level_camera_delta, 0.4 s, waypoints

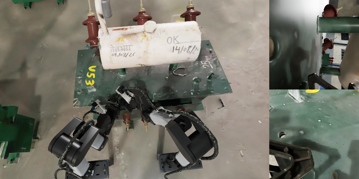R -84 791 276, -74 53 41, 52 7 85, 45. L -104 782 268, 28 22 93, 5 -97 22, 77. Camera 803, -1 92 38, 100 1 0

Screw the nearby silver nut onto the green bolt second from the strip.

R491489498501457506501 L502499500501502501499
